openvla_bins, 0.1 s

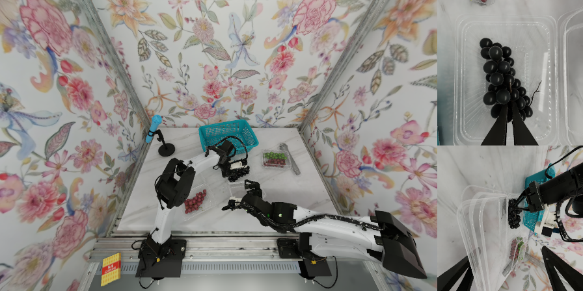R 139 215 694, -17 -22 96, -12 -96 -24, 93. L 81 165 842, 46 55 70, 12 74 -66, 7. Camera 797, 0 -64 -77

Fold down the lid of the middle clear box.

128 114 127 124 129 128 251 114 121 120 127 128 129 19
